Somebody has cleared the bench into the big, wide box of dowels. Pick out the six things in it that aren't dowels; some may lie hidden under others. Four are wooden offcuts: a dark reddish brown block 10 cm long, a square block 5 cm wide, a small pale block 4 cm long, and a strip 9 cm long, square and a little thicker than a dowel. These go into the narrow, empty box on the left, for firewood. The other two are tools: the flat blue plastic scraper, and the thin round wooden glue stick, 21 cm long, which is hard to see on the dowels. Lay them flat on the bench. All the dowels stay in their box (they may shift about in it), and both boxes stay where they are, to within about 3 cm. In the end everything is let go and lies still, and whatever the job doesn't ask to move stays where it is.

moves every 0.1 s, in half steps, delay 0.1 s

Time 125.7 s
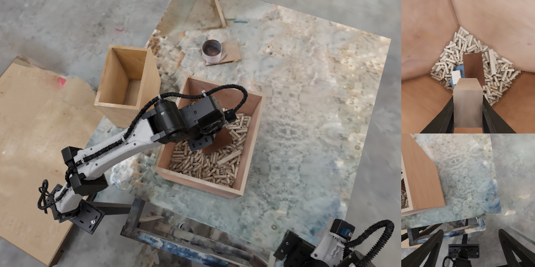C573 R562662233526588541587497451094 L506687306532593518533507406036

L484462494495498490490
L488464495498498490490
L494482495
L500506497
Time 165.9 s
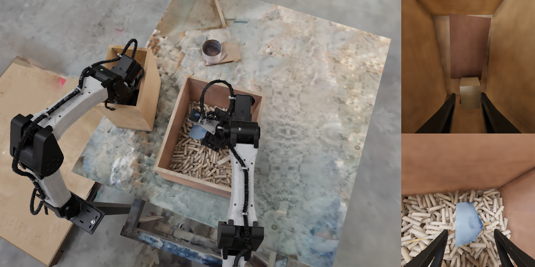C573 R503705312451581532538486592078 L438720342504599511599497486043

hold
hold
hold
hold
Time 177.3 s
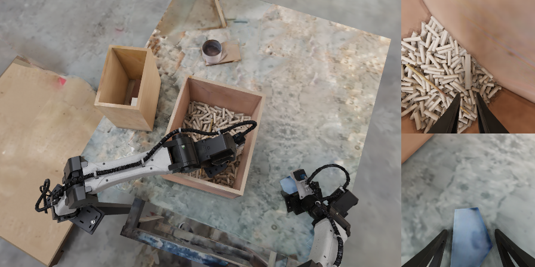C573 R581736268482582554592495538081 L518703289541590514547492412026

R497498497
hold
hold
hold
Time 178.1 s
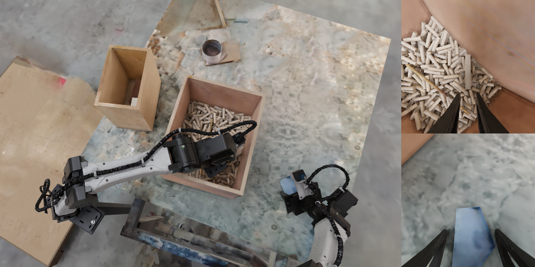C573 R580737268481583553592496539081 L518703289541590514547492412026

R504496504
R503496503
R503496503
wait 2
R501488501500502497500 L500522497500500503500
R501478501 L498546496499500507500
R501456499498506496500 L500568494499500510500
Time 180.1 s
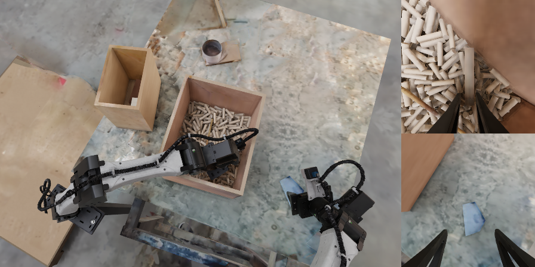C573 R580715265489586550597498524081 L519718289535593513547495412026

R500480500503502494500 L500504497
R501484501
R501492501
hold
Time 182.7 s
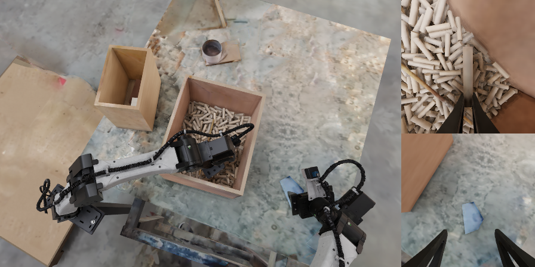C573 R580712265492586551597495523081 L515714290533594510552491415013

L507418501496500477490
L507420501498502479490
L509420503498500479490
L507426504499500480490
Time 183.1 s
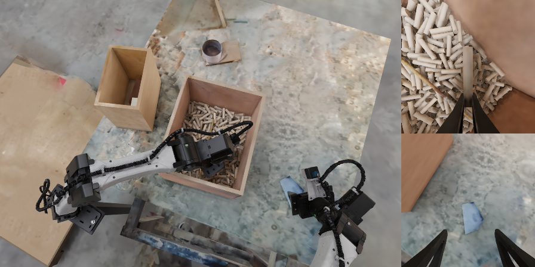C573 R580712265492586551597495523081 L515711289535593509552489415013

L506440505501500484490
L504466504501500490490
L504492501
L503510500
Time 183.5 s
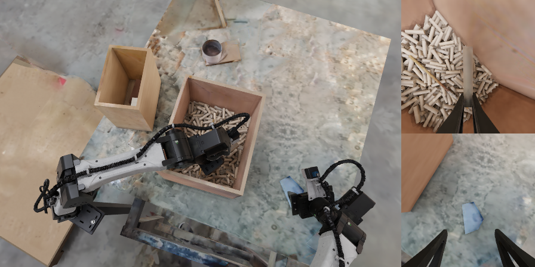C573 R580712265492586551597495523081 L515701290543590509551484415013

L503512500
L503512500
L503512500
L503512500
L503512500
L503512500
L503512500
L503512500
R506472503495508493485 L495484509498498496490
R512444505491516486485 L488458519497496492490
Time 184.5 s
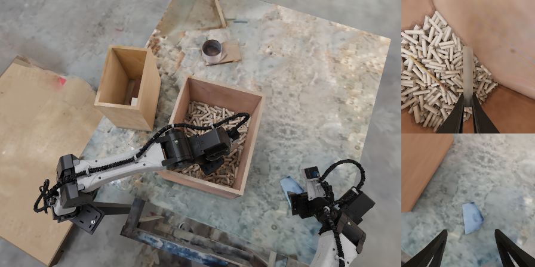C573 R580712265492586551597496523078 L515701290543590509551484415013

R517396505488530475468 L471416531494492483490
R523352505487540464475 L456374541493488475490
R515322495491550459465 L437338545496484469490
R506304481496556458477 L424314541497484468490
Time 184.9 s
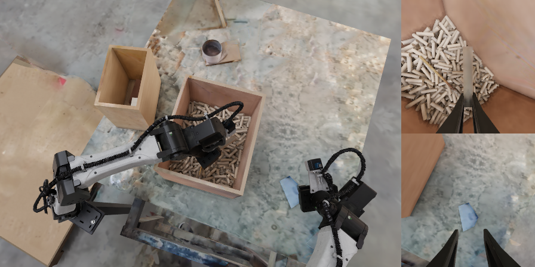C573 R581703269504588546598488514038 L512696296546588509554480419013

R481304480503556465488 L407330545499480472490
R460316482509554473500 L393360551499476480490
R416356499511542488500 L376402563500468492490
R385390516511534502500 L368426572501464499490
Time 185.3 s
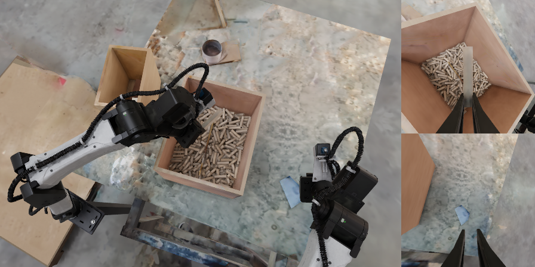C573 R577678273526585546596473495021 L500672306558580517561472425013

R367418526512522514500 L364446576504460504490
R367432532515516519500 L360454578506456508490
R375458534511514521500 L356468576508454512490
R378480540505514524500 L350480579509450517490
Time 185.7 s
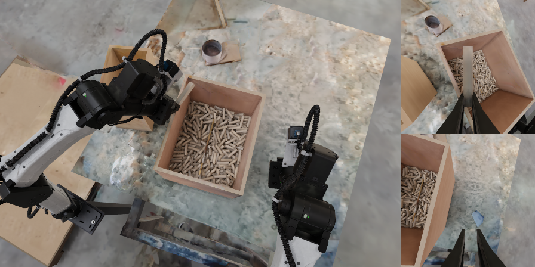C573 R553666281521584551598481491021 L482664321554579529574472439013

R376502546500512524500 L349498581509448519490
R376510546498512526500 L347514579508448524490
R379522543495512523500 L351538575504450528490
R381526543494514521500 L358552573500450530490
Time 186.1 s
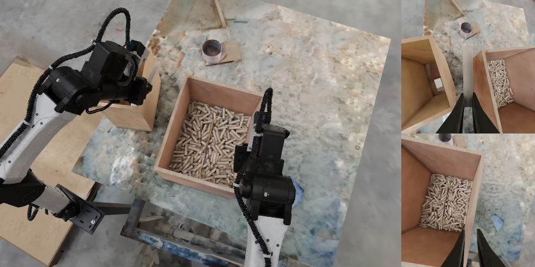C573 R531669290509587549599494492021 L461665335538582543589480459013

R390544542491516519500 L376576563494456530490
R395558542488518516500 L395596558490462529490
R422588531479522511500 L430626547481474523490
R443606529475524504500 L461648545478482518490
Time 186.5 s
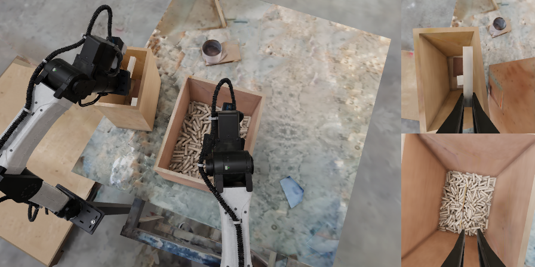C573 R511680297501591542599503490021 L443677344519588544597490479013

R472608521473524500500 L487642537479490511490
R488600516476522497500 L500624530485494505490
R499572510483518495500 L504600523490496502490
R502548507488514495500 L504588523493498499490
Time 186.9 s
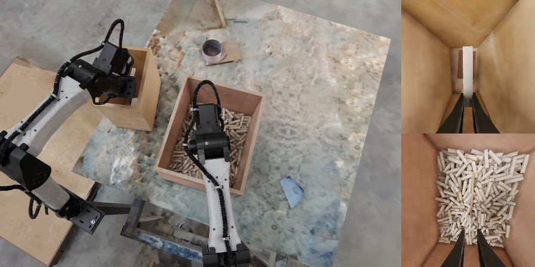C573 R504702301501597525598503482021 L440699348510594533599495485013

R502516504495510493500 L502594521493498499490
R503494503501506493500 L499604521492496500490
R504484501503504494500 L499598521494498500490
R506480500504504493500 L501586523
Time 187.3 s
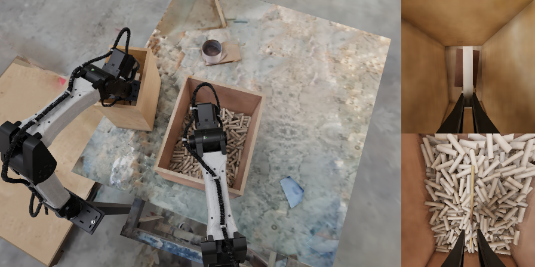C573 R504708301502598520598503478021 L440712350509595530599495486013

R506480500504504493500 L501562520500498500490
R506480500504504493500 L498550514
R508482500504504493500 L494542503
R507486498503502494500 L491534497494498503490
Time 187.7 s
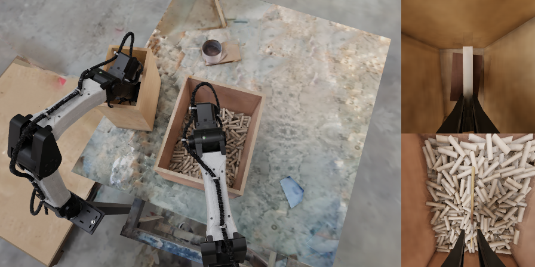C573 R503707302503598522597502477021 L441720354510594532599494486013

R507490498 L491528495494498503516
R504490498 L490526493493498505516
R503492500 L490526493493498505514
R501494499 L490526493493498505500
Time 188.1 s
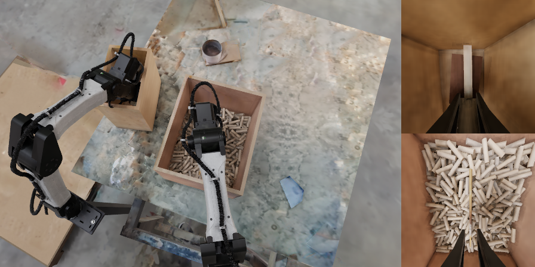C573 R504706302505597522597500477021 L441720354510594532599494486028

R500494500 L490522493494498503500
R499494499 L491514495
R499496499 L493508496
R500494500 L495506493
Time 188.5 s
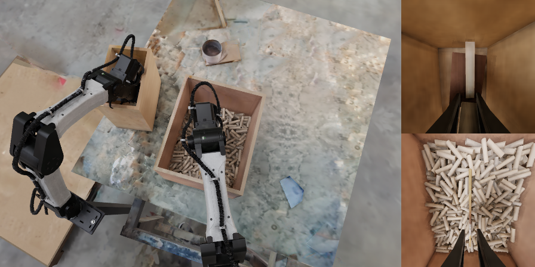C573 R504706302505598522597500477021 L441722354510595531599494487028

R500496500 L495504493
R499496499 L495504493
R500496500 L495504493
R499496499 L495504493
R500496497 L495504493
R500496497 L498502496
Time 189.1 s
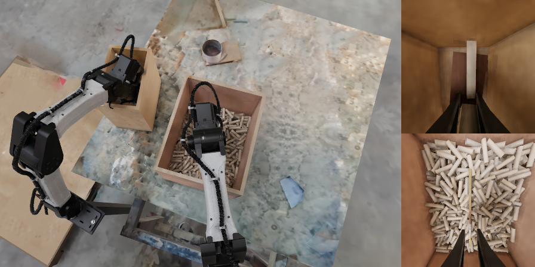C573 R504706302505598522597500477021 L440723354509595531599494487028

R500496497 L498500496
R500496497
hold
hold
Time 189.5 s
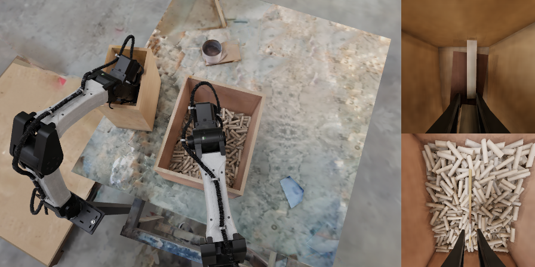C573 R504706302505597522597500477021 L440723354509595531599494487028

hold
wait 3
R500528500493500502500 L500476494
R499550501487500502500 L500452492500504500500
R497570503485500502500 L501426490504506498500
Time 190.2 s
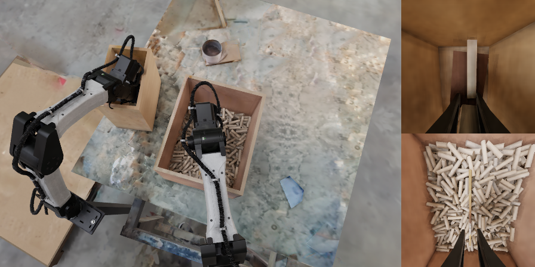C573 R504705302505597522597500477021 L440723353509595530599495487028

R499592504480500501500 L507396495511508494500
R500600506479500502500 L513374504518510489500
R502604504477500501500 L519354506524512486500
R500590503480500501500 L523348510528514485500
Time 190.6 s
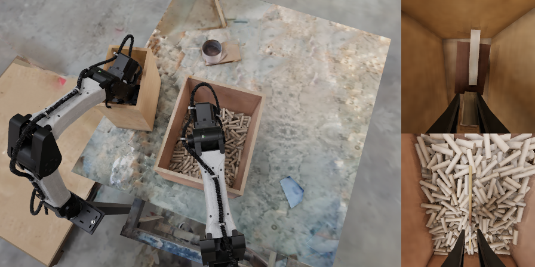C573 R504712301505598517597499477021 L438716350507596526599496486028

R499576504485498502500 L524354509528516485500
R499562504487498502500 L520358502528518485500
R500554506490498502500 L517358499528520485500
R500552506492500500500 L507344487528524485500
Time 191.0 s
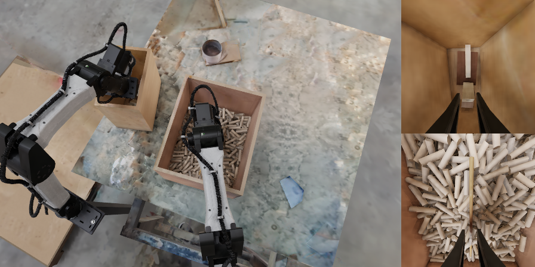C573 R504715301504599514597499477021 L440704350512594531598494482028

R500550506492500500500 L499328480531526485500
R502550504492500500500 L482324464532526486500
R502552504492500500500 L463330452531526490500
R502548504492500500500 L456358448525524493500
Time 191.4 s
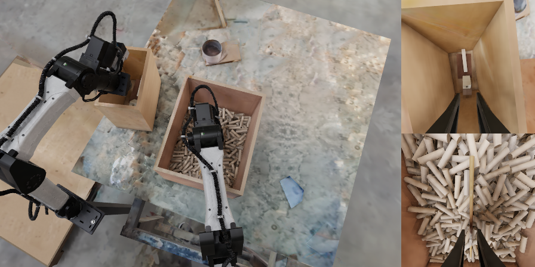C573 R504716301504599514597499477021 L438687347519591537596492472028

R502536504494500500500 L458382451523522496500
R502520504 L478416468518518495500
R502512504 L492438482515514495500
R502512504 L504448496517510494500
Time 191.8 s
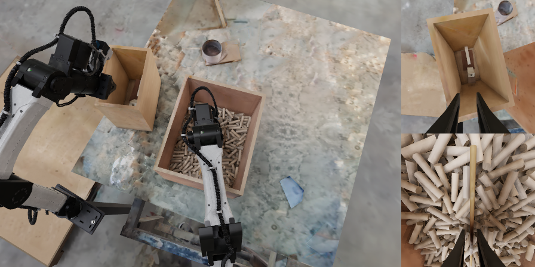C573 R503720301504599511597498477021 L432676340521590538593493465028

R502510504 L507450501518508492500
R502510504 L507448504519506491500
R502510504 L507448504519506491500
R502508504 L507450504517504491500
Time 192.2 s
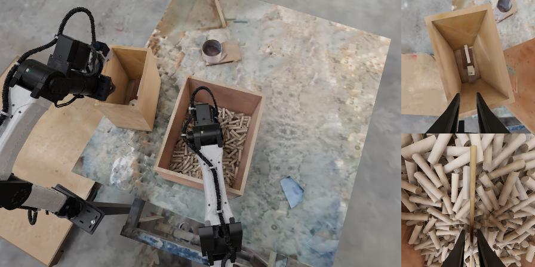C573 R504720301504599511597499477021 L431676339521590538593493463028

R500508503 L507458507515502492500
R500508503 L506472511511502494500
R501508501 L506488511506500497500
R501508501 L505498510
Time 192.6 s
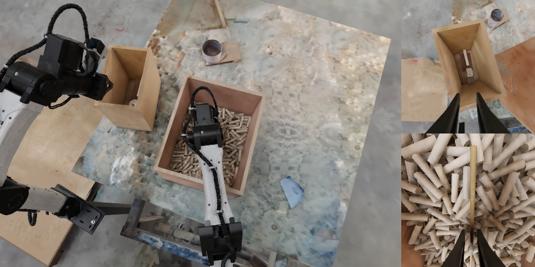C573 R504720301504599511597499477021 L432670339525587543592493461028

R501508501 L503500508
R501508501 L502504507
R501508501 L502506504
R501508501 L500506503
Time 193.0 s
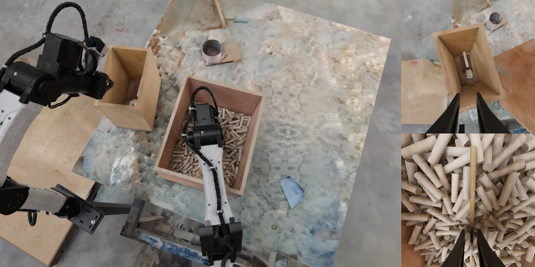C573 R504720301504599511597499477021 L432669340526586544592493461028

R501508501 L500506503
R501508501 L500506503
R501508501 L500506503
R501508501 L500506503
R501508501 L500506503
R501508501 L500508503
R501508501 L500508500
R501508501 L500506500
R501508501 L499504499
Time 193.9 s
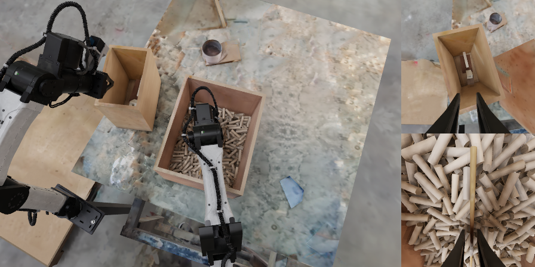C573 R504720301504599511597499477021 L432669340526586544592493461028

R501508501
R501508501499500499479
R501508501499500499479
R498508496497500500493
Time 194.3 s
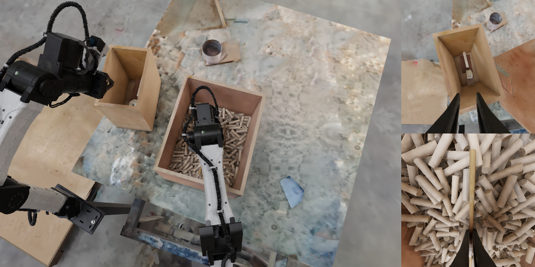C573 R504720302504599512597499477006 L432669340526586544592493461028

R497508494496498499495
R497508494496498499495
R497508494496498499495
R499494499499498501495
R500480503503496503495
R503452508510496504495
R505426513517494505495
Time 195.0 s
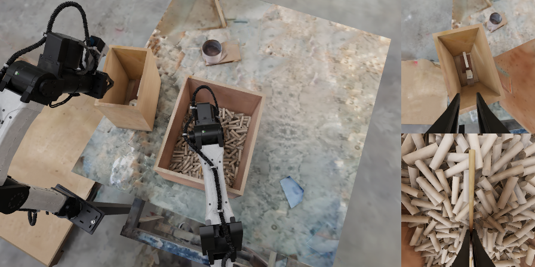C573 R504720303503599512598499478005 L432669340526586544592493461028

R509400517523494505495
R509376519530494506495
R505386513526494505495
R497404500519496504495
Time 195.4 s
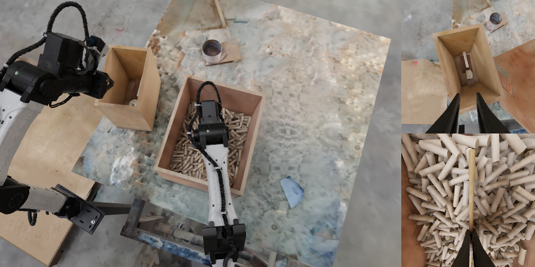C573 R506716306502598518598502480005 L432669340526586544592493461028

R494410495517496502495
R493412493516498504495
R493414493516498504495
R493414493516498504495
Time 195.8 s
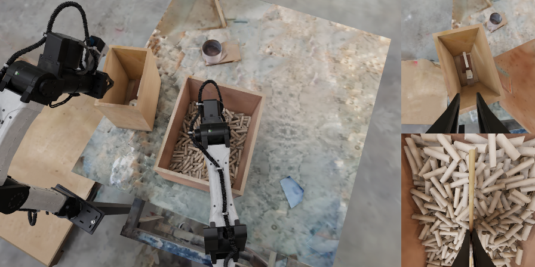C573 R506715306501598519598503481005 L432669340526586544592493461028

R494414492514498502495
R495420493514498502495
R497436494511500500495
R498466493
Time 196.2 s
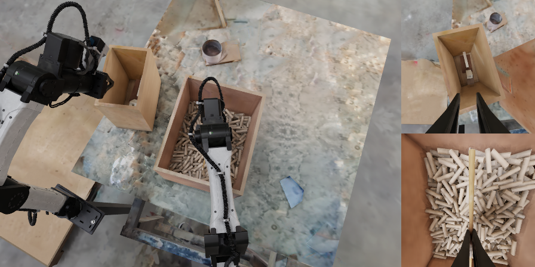C573 R506707306500597524598505481005 L432669340526586544592493461028

R500496497
R501514499
R501516499
R501516501
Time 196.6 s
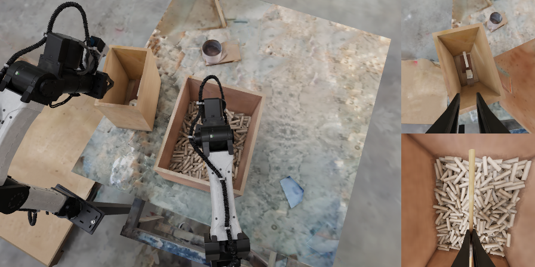C573 R506702306500596526598506481005 L432669340525586544592493461028

R500516503
R499516501
R499514501
R499514501
R499514501
R499514501
R504484501504500504495
R510454501513500507495
R521408495523500510495
R528362490534498513495
R545314484547500514495
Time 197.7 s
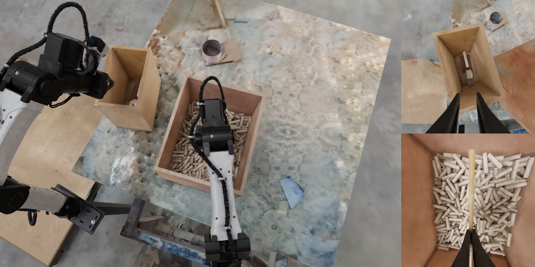C573 R507702305498597526598507481005 L432669340525586544592493461028

R553290478553500511495
R568302468551504504496
R578326463547506497495
R599352458539514490495
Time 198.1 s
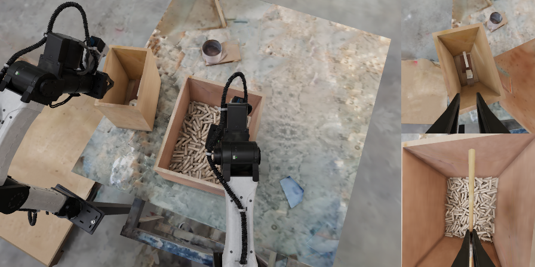C573 R516676302497589545597514479005 L432669340525586544592493461028

R616368455536520484495
R635400448526530478495
R649426442517536472495
R651478446502540472495
